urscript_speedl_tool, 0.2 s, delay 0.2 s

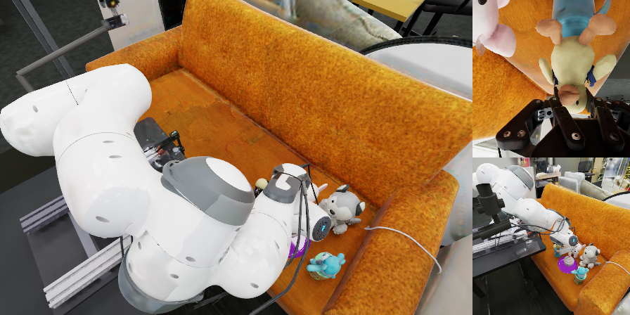R 101 866 453, -34 63 69, -86 8 -50, 40. Camera 1056, 0 83 56, 100 0 0

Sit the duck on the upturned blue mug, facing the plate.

speedl(in_tool([0.000, 0.000, 0.000, 0.00, 0.00, 0.00]), a=5)
rq_move(255)
